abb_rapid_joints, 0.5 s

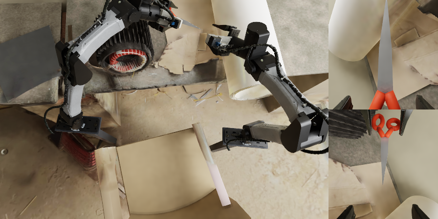R joints 23 75 57 -4 -25 -60, 351 -174 270, 61 72 -33, 65 -21 73, 66. L joints -39 124 127 -43 15 76, 428 -10 262, 41 -68 -60, -65 24 -72, 72. Camera -159 -24 947, 27 2 -96, 8 -100 0
T_ROB_R: MoveAbsJ [23.0,74.6,57.2,-4.2,-25.3,-60.1], vmax, fine, tool0;
T_ROB_R: g_MoveTo 66.5;
T_ROB_L: MoveAbsJ [-39.4,123.6,127.3,-42.6,15.5,76.4], vmax, fine, tool0;
T_ROB_L: g_MoveTo 72.4;

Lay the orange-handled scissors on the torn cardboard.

T_ROB_R: MoveAbsJ [23.0,74.3,58.7,-3.9,-26.3,-60.2], vmax, fine, tool0;
T_ROB_R: g_MoveTo 67.1;
T_ROB_L: MoveAbsJ [-40.0,123.2,127.4,-40.3,17.2,76.4], vmax, fine, tool0;
T_ROB_L: g_MoveTo 30.9;
